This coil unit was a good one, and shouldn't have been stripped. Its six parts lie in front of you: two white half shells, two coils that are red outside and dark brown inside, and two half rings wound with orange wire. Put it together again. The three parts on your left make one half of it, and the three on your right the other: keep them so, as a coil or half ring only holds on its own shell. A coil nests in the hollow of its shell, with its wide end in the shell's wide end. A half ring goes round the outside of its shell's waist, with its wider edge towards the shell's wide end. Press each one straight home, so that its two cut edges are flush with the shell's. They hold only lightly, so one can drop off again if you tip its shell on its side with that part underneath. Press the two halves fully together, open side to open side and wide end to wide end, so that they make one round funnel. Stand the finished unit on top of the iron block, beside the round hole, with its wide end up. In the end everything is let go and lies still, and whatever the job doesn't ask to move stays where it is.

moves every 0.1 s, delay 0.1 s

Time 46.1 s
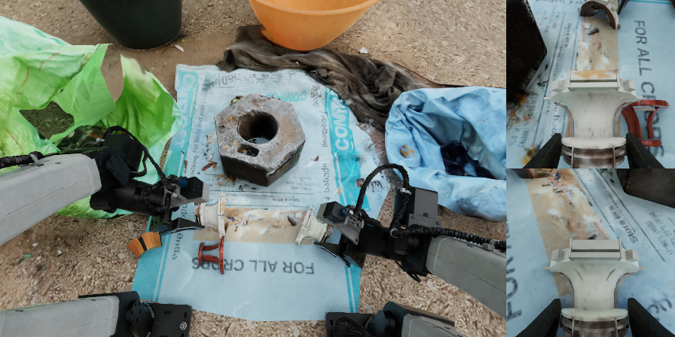C562 R540638287433567534545500589063 L475624294573568498501496400060

L502496502
L502496502
L502496502
L502496502
L502496502
L501497501
L501498501
L500498501
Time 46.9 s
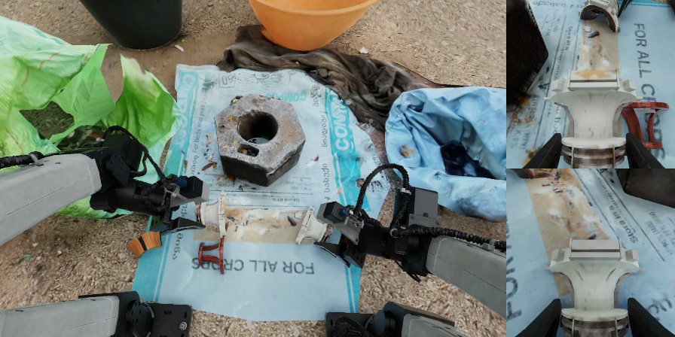C562 R540638287433567534545500589063 L475624295574567499501497400060

hold
hold
hold
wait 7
R502500500 L499500492
R505500500 L497500484
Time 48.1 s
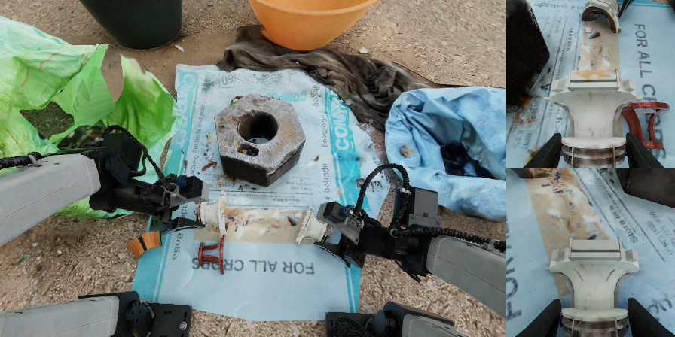C562 R540638287433567533545500589063 L475623294574567500501499400060

R506500500 L495502470
R508500500 L494503461499501501500
R507500500 L496503465497502501500
R507500500 L498507466495502500500
R507500500 L499511468494502500500
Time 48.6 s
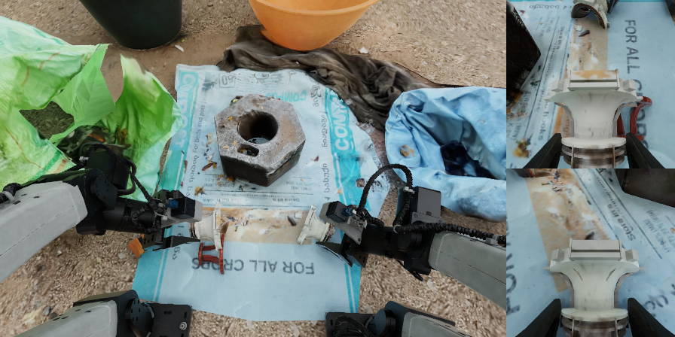C562 R541638288433566533544500590063 L473623286574567504502504400060

R507500500 L499514467493502501500
R506500500 L500509476495502501500
R504500499 L500509482495502501500
R503500499 L500512484495501501500
R503500499 L501514484494501501500
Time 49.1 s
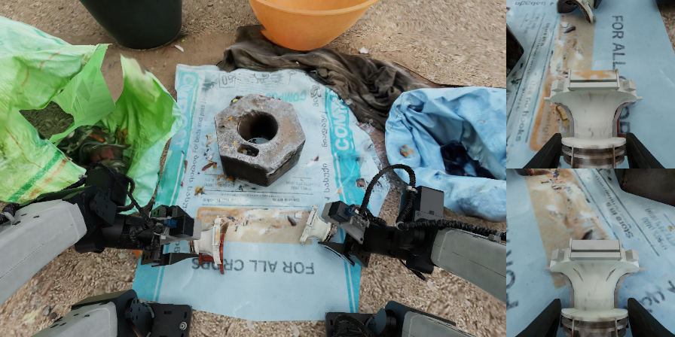C562 R542638288433566533544500590063 L473626279574567502500503400060

R503500499 L500513487495500501500
R503500499 L499510493498500502500
R503500499 L500511495
R503500499 L500512496
R503500499 L500511497
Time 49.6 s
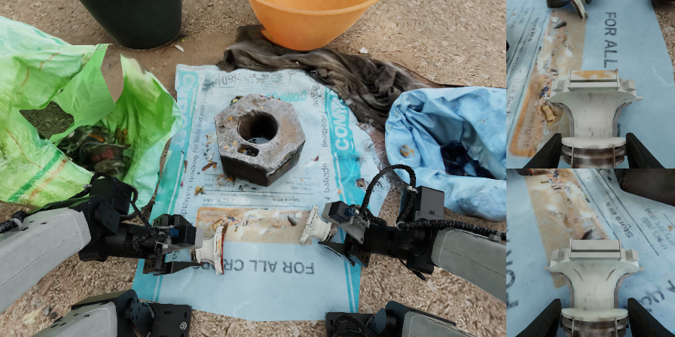C562 R542638288433566533544500590063 L474630277575567501500501400060

L500510498497500502500
L500509498497500501500
L500509496495500501500
L500507495495500501500
L500506495495500501500
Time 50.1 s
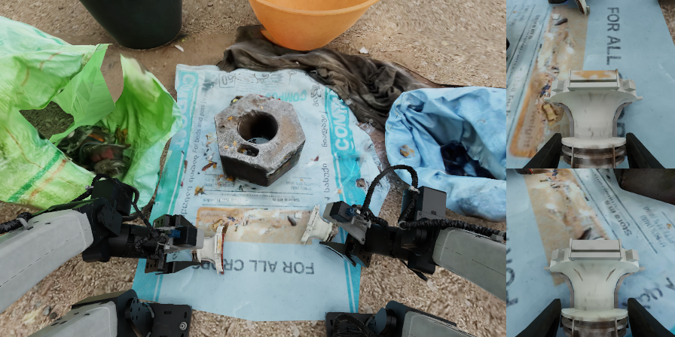C562 R543638288433567533545500589063 L473631277574567502500503400060

L500505495496500501500
L500505494496500501500
L500505494495500501500
L500505494495500501500
L500505494495500501500
L500505494495500501500
L500505494495500501500
L500505495496500501500
L500504496497500502500
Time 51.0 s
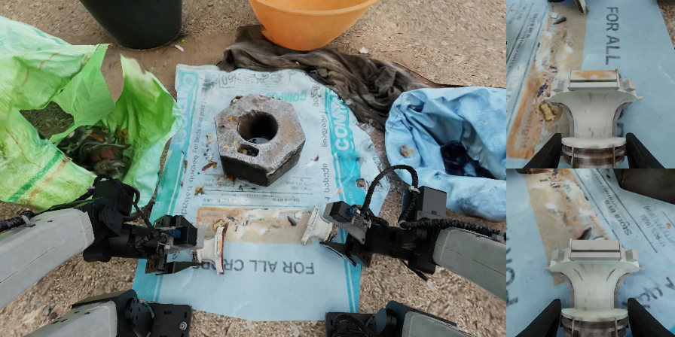C562 R543638287433567533545500589063 L474632277575567501501501400060

L499503497
L499502498
L499502499
L499502499
L499502499
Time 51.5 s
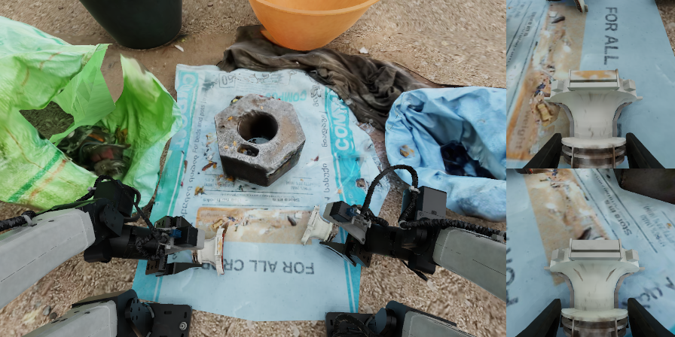C562 R543638287433567533545500589063 L474632276575567500501499400060

L499502499
L499502499
L499502499
hold
hold
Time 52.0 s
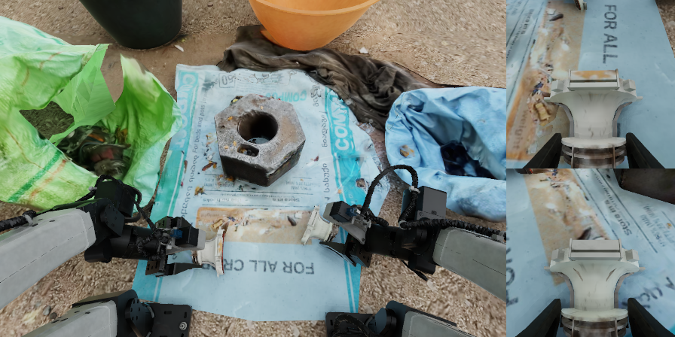C562 R543638287433567533545500589063 L474632276574568499501498400060

hold
hold
L500502500
L500505500
L500506500
L501507500
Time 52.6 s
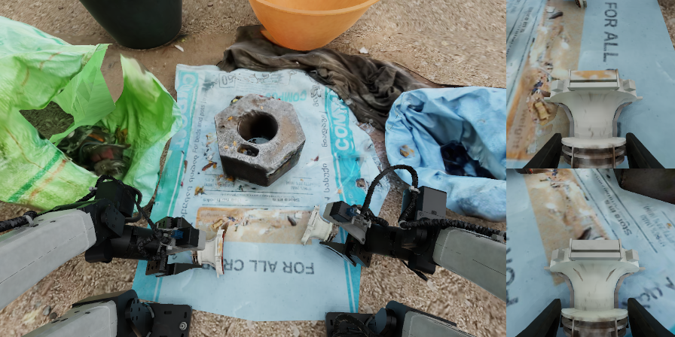C562 R543638287433567533545500589063 L473633276573568500501499400060

L502507500
L503507500
L503506501
L503506501
L501506501
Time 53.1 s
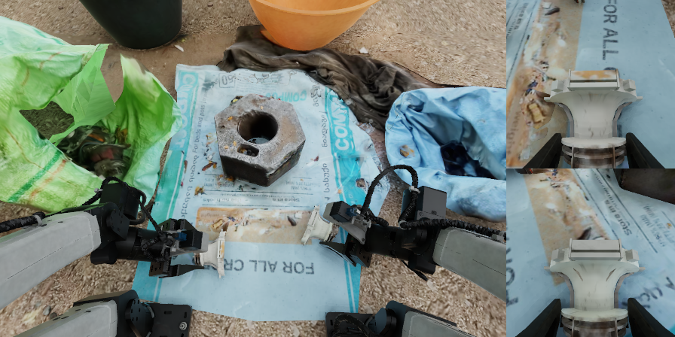C562 R543638287433567533545500589063 L474635276573568499500499400060

L500507501
L499508501500499501500
L498509500500499502500
L496510501501500503500
L495511501500500504500
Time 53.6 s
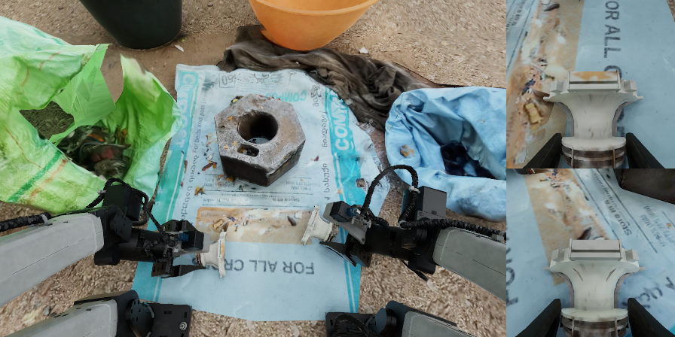C562 R543638287434567533545500589063 L474637276573568500501499400059

L495510501500500504500
L495510501500500504500
L495510501500500504500
L495510501500500504500
L493508501500500503500
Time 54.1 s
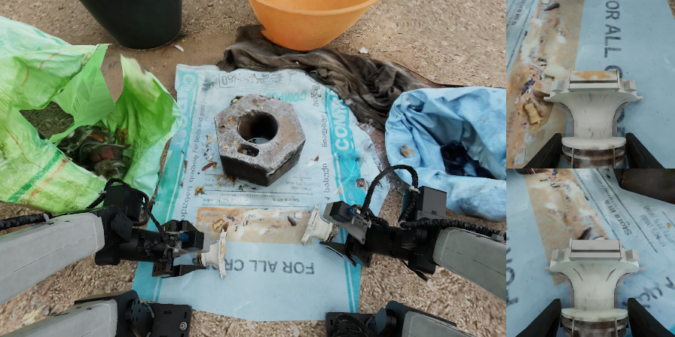C562 R543638287434567533545500589063 L475637276574568500501499400059

L492505500
L491504500501501502500
L491502500500501502500
L492502500
L492502499500501503500
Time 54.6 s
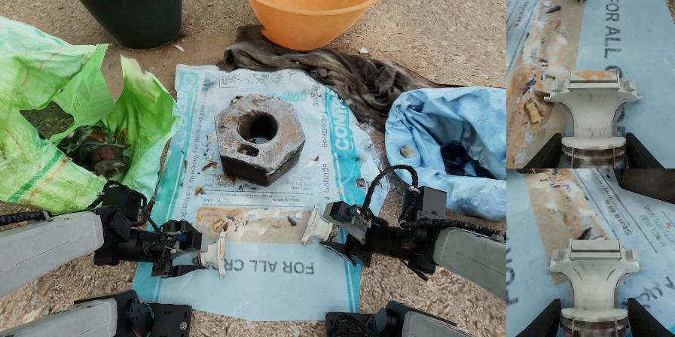C562 R543638287434567533545500589063 L474637276575566501501500400059

L493502500499501503500
L493502500499501503500
L494502500499501503500
L494502500499501503500
L494502500499501503500
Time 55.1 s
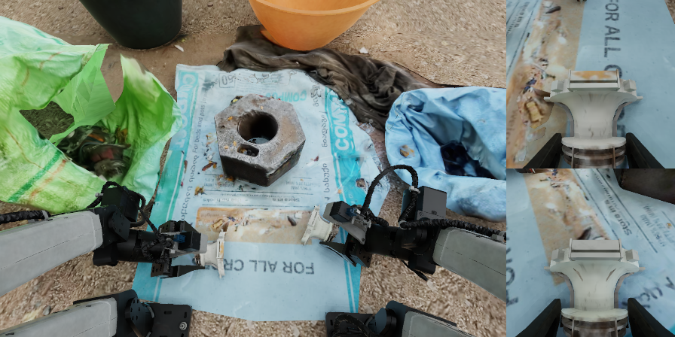C562 R543638287434567533545500589063 L474637276575566501501500400059

L494502500499501503500
L494502500499501503500
L494502500499501503500
L494502500499501503500
L495502500499501503500
L495502500499500503500
L497502500
L497502500
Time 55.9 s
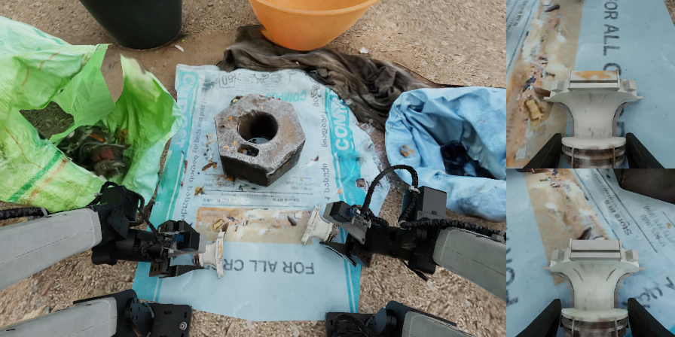C562 R543638287434567533545500589063 L473637276575566500500500400059

L498501500
L498501500
L498501500
L498501500
L498501500
L498501500
L498501500
L498501500
L498501500
L499501500
R500500500500500501521 L499501500500500501525
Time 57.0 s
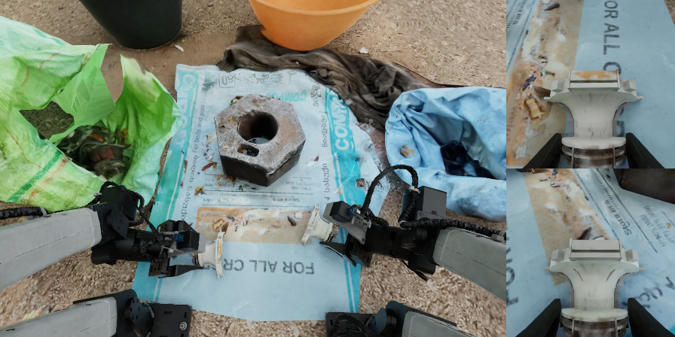C562 R543638287434567533545500589063 L473637276574567500500499400059

R500500500500500501521 L499501500500500501525
R498498501501500502513 L501499501501500499514
R496496503503499503500 L504496502501499496500
R496496504503499503500 L505495502501499495500
R496496503503499503500 L505495502501499495500
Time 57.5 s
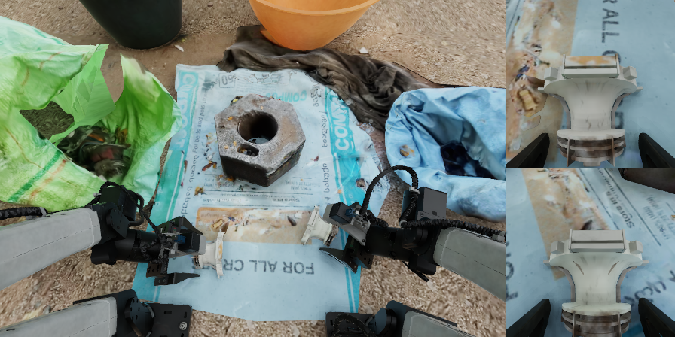C562 R544639287436570532545501589084 L471639275570571498499498400083

R496484504503499503500 L506481502501499495500
R496472504503499503500 L506468502501499495500
R501456504500508503500 L507445502501499495500
R504443507499516505500 L508429499499499494500
R508450505495528506500 L510421493495499493500
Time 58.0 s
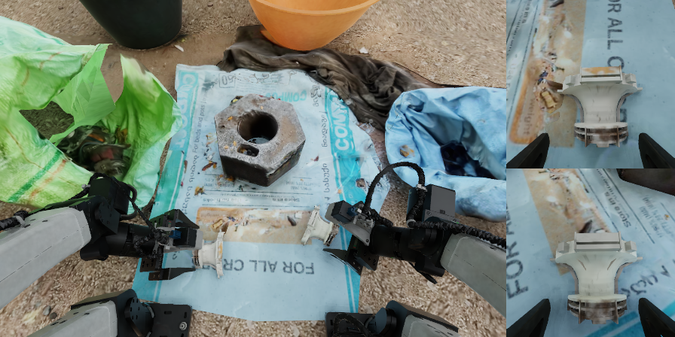C562 R546631286442573536551498586084 L470627279568573504499507400083

R511464500489537507500 L511420486492499492500
R512480498486542508500 L507427484486489493500
R515486500486545507500 L501433485483478494500
R517489502487546507500 L494452488480465496500
R517492502487547506500 L490469491478456498500
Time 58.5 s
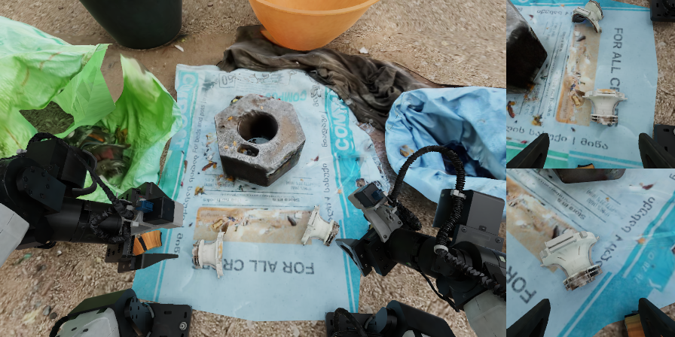C562 R554624284466581548587507549084 L467601280565575512516502401083

R517492504488547505500 L488484494477451499500
R519490506490547504500 L485489499479448500500
R521487509493548502500 L482491504481447501500
R523483512495549501500 L480492508482446502500
R522484512495549500500 L478492510483445503500
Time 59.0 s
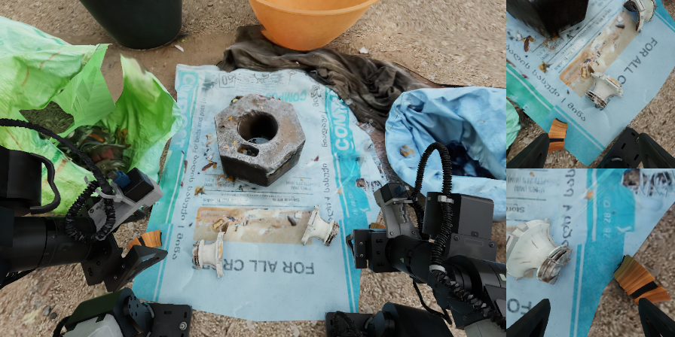C562 R562626280495592540599509493084 L459598277544586527571485432083

R522487511494549500500 L477492513485445504500
R521491510494549500500 L476493515487444505500
R521494510495549500500 L475493515489444506500
R514501513499538500500 L475496517490443507500
R507507515503526501500 L474499518490443508500
